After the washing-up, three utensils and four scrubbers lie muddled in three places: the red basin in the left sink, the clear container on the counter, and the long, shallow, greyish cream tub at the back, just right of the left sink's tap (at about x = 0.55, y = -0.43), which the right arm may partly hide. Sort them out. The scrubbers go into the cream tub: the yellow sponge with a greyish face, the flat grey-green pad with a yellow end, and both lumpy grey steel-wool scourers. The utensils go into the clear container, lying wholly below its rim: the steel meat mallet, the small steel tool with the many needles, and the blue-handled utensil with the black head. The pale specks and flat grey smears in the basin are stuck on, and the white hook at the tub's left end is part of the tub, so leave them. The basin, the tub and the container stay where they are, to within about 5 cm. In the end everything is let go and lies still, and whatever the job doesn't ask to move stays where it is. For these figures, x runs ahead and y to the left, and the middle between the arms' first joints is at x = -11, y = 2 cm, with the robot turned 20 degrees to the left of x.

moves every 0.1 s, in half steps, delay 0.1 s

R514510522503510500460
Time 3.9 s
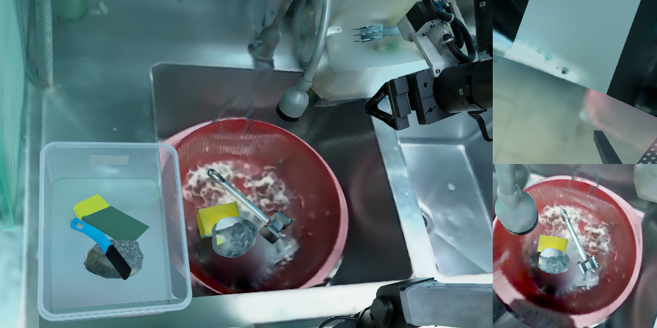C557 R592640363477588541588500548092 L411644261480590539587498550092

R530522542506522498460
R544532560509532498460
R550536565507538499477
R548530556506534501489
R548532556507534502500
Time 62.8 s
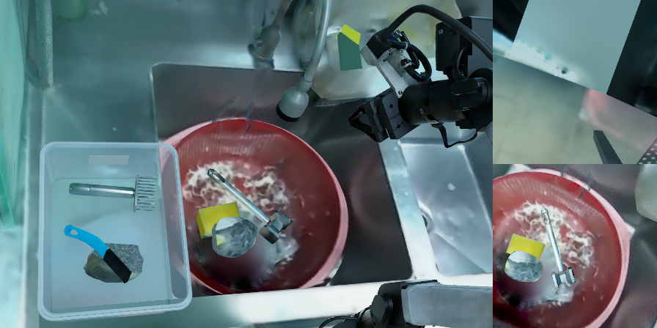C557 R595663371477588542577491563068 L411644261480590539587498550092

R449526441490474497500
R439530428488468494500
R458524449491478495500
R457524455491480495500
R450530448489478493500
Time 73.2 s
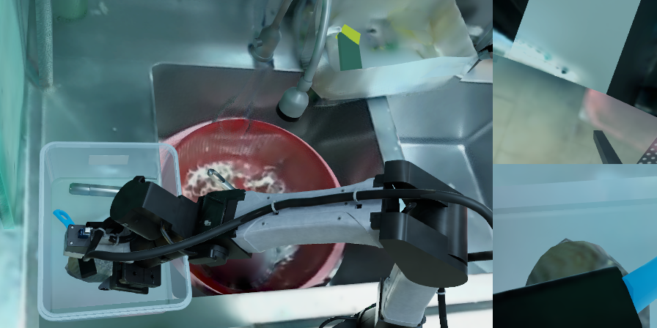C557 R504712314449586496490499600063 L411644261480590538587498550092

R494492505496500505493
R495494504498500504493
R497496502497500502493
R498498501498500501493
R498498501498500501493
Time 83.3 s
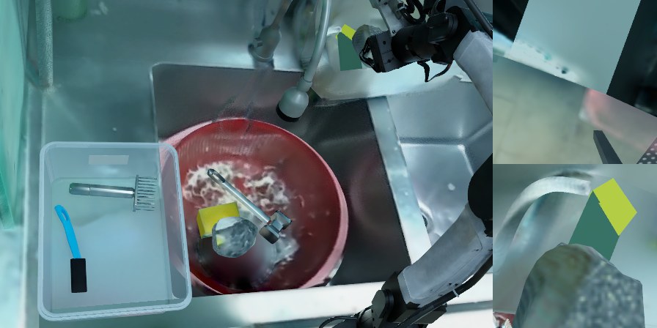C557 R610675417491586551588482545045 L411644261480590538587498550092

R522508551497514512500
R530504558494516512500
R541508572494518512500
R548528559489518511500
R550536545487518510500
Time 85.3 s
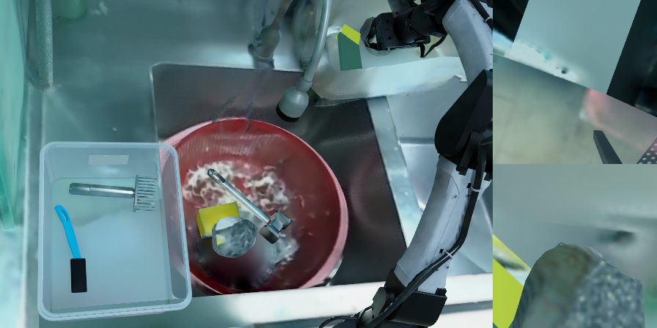C557 R623691437495591541595492530045 L411644261480590538587498550092

R505520491496502505500
R504516492496502505500
R500506497
hold
hold
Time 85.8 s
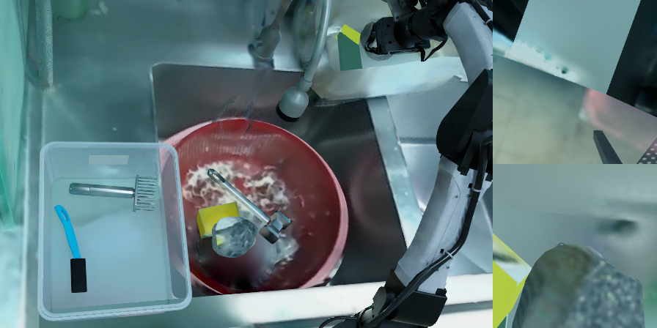C557 R624693436493592540596494529045 L411644261480590538587498550092

hold
R500502500500500500515
R500502500500500500515
R500500500500500500509
hold
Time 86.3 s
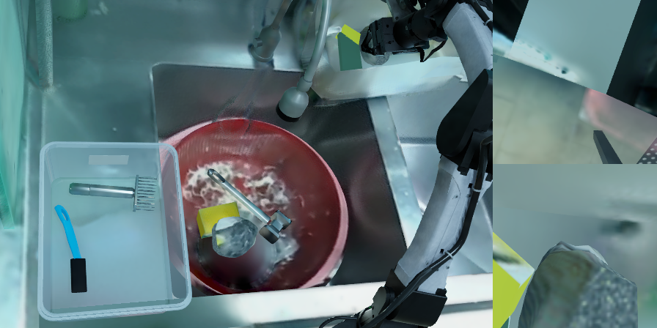C557 R623693436493592540596495529059 L411644261480590538587498550092

hold
hold
R500472497502500499500
R501444494506500498500
R497410492513496497500
R494374495526492498500
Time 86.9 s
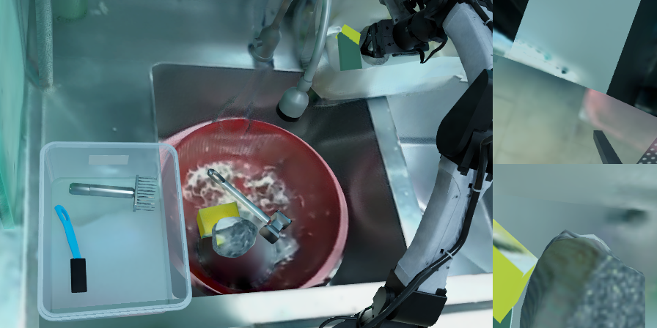C557 R623694434493593537596496529060 L411644261480590538587498550092

R483378488533486497500
R473400478536478497500
R465430448526472495500
R461452427518466491500
R462450428517466489500
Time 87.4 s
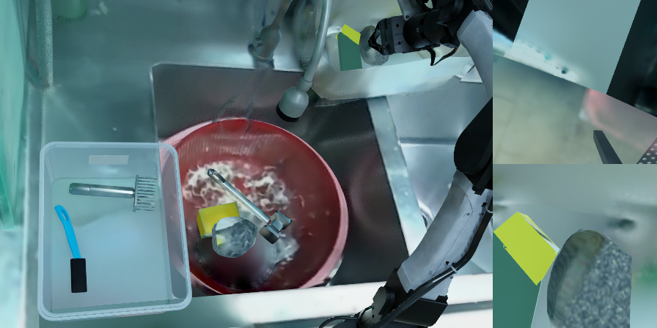C557 R621683429490587549593491535060 L411644261480590538587498550092

R464444427517464487500
R461448424516462485500
R460458419515460483500
R461480424515462483500
R465498428512462483500
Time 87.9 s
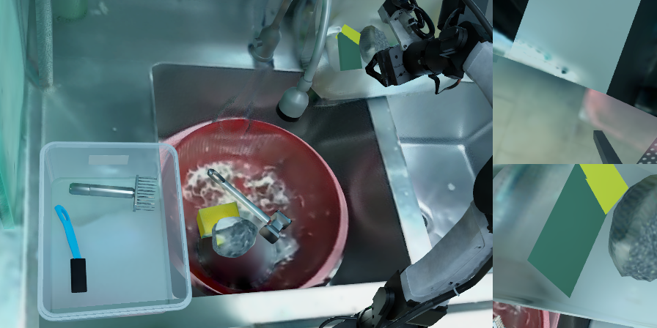C557 R616681413486585550584484551060 L411644261480590538587498550092

R465514428509462483500
R473502452509470488500
R473506455509472488500
R473512455510470487500
R468526442507466487500
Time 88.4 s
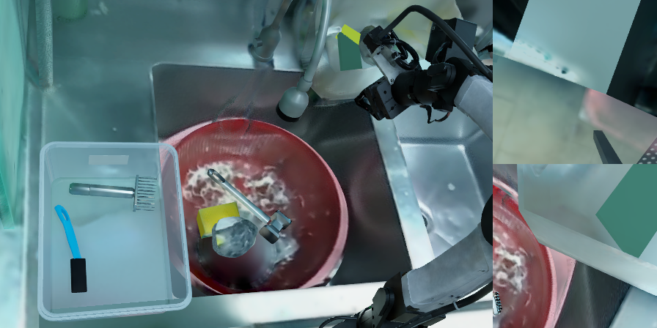C557 R612689400484586548573478565060 L411644261480590538587498550092

R475510461509474488500
R475512464509474488532
R473520462510472490532
R471534449507468487515
R476520463507474489500
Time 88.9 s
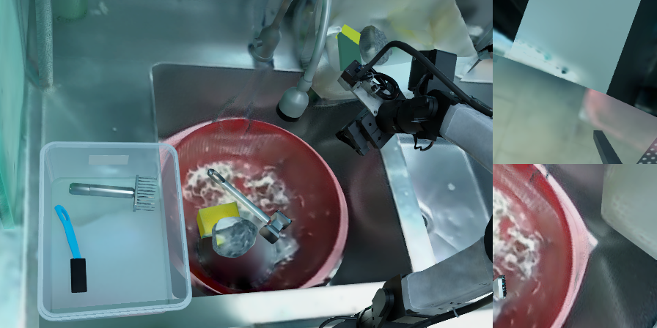C557 R608699390482587546561474575091 L411644261480590538587498550092

R476520466507474489500
R474522467510472490500
R469538453509468488500
R476522466507474489500
R476524466505474491500
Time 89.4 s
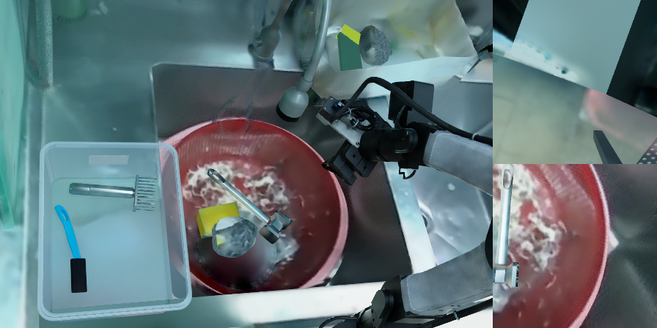C557 R604709381480588542548471583091 L411644261480590538587498550092

R474528470510472490500
R470542458507468489500
R468550452506468488500
R469556453503468488500
R475554454500472487500
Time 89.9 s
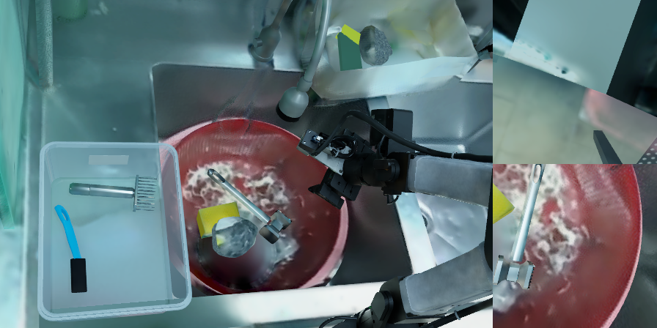C557 R599719373476588542533466588091 L411644261480590538587498550092

R477556454500472487500
R476558456502470486500
R483544465500476487500
R483546462500476487500
R480546467504474489500
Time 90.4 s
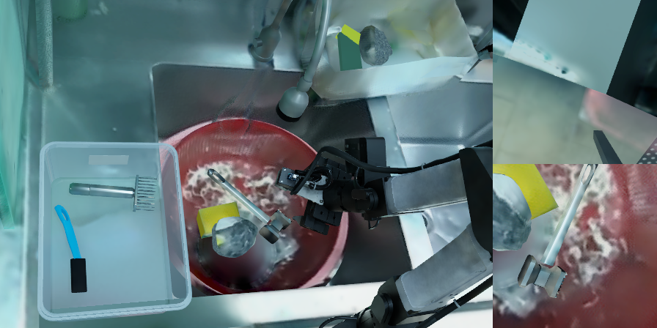C557 R594731364474589537516466593091 L411644261480590538587498550092

R477556457501472489500
R481560452500472487500
R480554457500474487500
R482550461500476487500
R489534473501482489500
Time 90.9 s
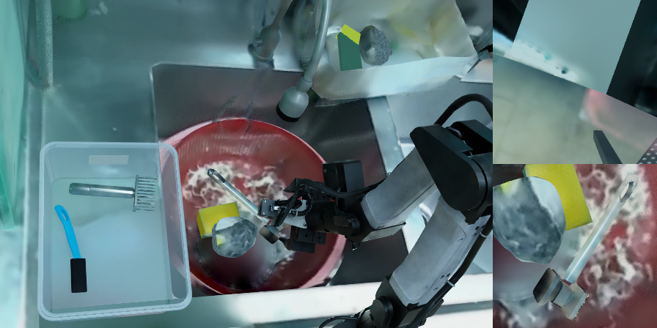C557 R589742356471590534500464593091 L411644261480590538587498550092

R493528478503484490500
R492524483504486492500
R492524483502486493500
R493522485501488492500
R495512491502490493500
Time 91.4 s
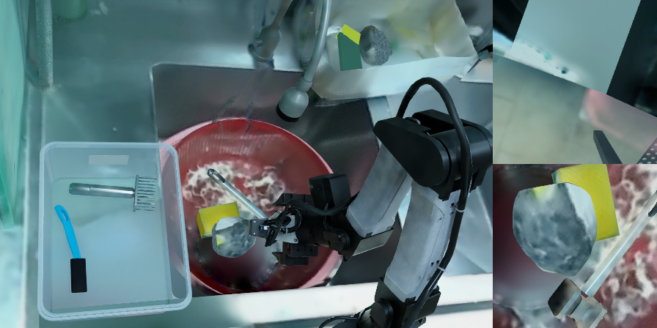C557 R587748352471590532491465593091 L411644261480590538587498550092

R495510494504490495500
R495510496504492495500
R494514492502490493500
R494514492504490495500
R494512495506490495500
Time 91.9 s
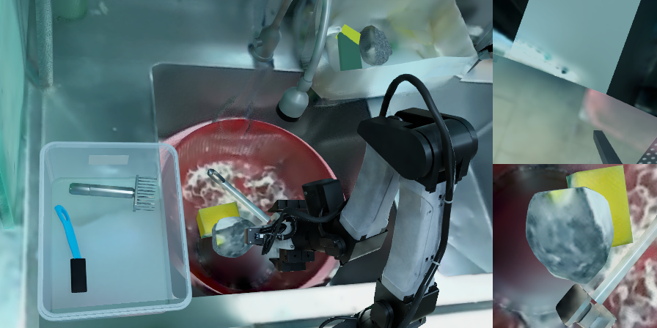C557 R586751349471591530487465593091 L411644261480590538587498550092

R496508495504492495500
R499504498502494493500
R500500503504496495500
R500500503504496495500
R493506518498492497495
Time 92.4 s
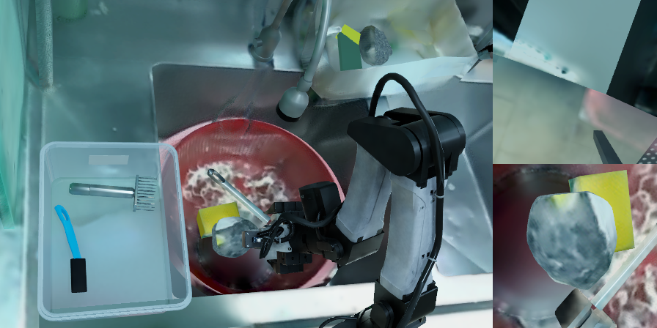C557 R585752349470590531485464592091 L411644261480590538587498550092

R484514532493486501495
R471516558492482506493
R462516572493482513493
R460522569491478515493
R457526566488476517493
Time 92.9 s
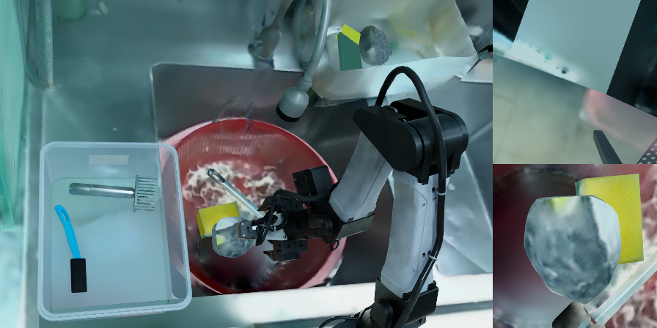C557 R583757354470593519479474594081 L411644261480590538587498550092

R451534568489476519493
R448538570490476520493
R459526552495482516493
R460530543497484515493
R461536535494486512493
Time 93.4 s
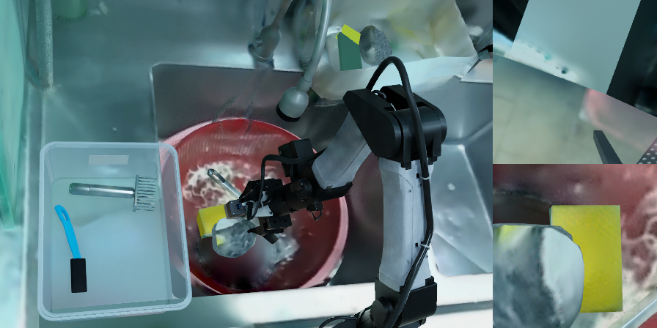C557 R576765366461592506470481594068 L411644261480590538587498550092

R463540534494488512493
R466534524497490510493
R468528517499492508493
R473526511499494506493
R476524506499496506493
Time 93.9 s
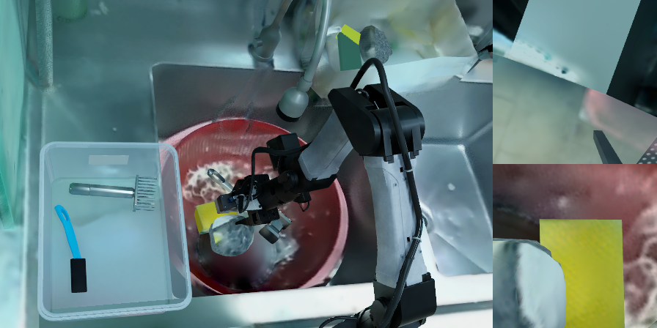C557 R572773370457590502467483593055 L411644261480590538587498550092

R478522502498496504493
R481522502498496501493
R480526503500496500493
R481530502502496499493
R483532501500496497493
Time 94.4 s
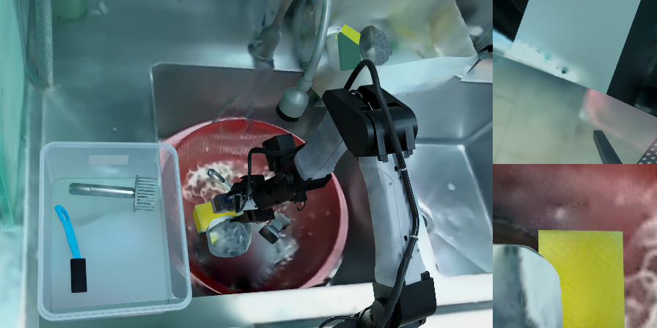C557 R569775371455589500467483593042 L411644261480590538587498550092

R486530498500496497493
R492526496501498494493
R496510501500500497540
R494500512504500499540
R493500513503500500529
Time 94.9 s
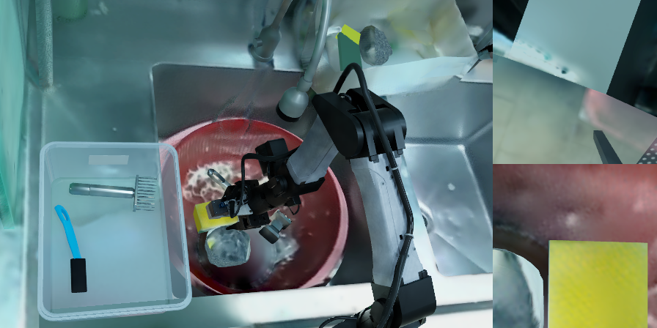C557 R568779369456590498465485593064 L411644261480590538587498550092

R493500511503500500511
R495500509503500500506
R496500505
R496500505
R496500505
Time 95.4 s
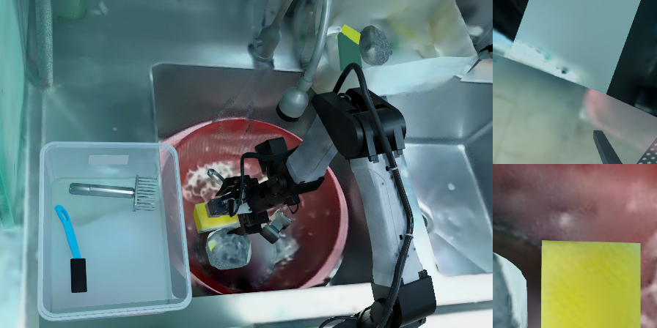C557 R568779370456590499465484592083 L411644261480590538587498550092

hold
hold
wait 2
R507500509493502498495
R516500521488504497495
R520506530484504495493
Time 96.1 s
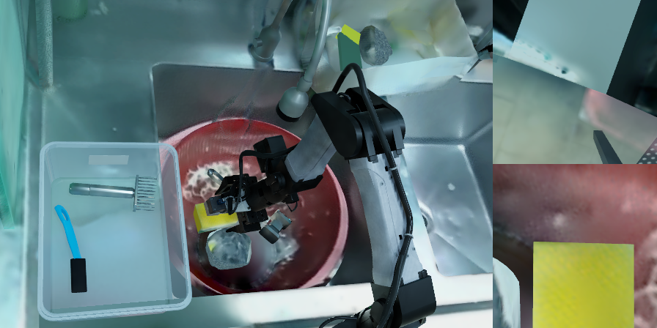C557 R567779371457590498465486593081 L411644261480590538587498550092

R526512533485502494493
R519524521490502497493
R510530510496498498500
R508524497
R505522494
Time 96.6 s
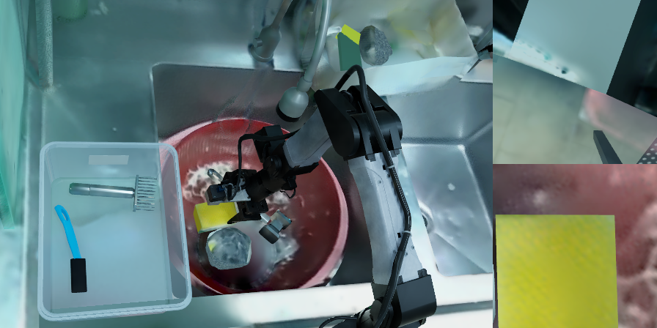C557 R569783375459591491467495594071 L411644261480590538587498550092

R502518496
R502518496
R502514496
R502514499
R498514501
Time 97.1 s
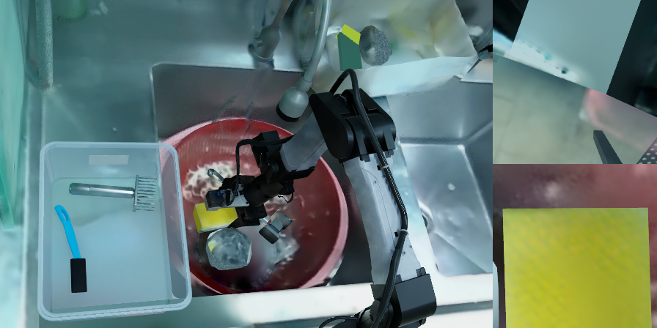C557 R570787374460591489467497594071 L411644261480590538587498550092

R497516500
R498514497
R498508497
R500504497
hold
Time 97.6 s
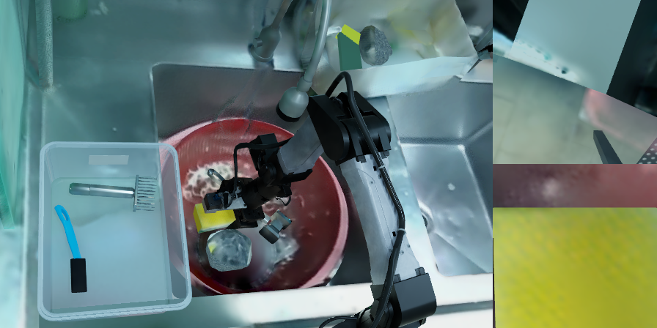C557 R570790373460591489467496594071 L411644261480590538587498550092

hold
R500500500498500501495
R500500500497500500495
R500500500500500500493
R500500500500500500493
R502500496497500500493
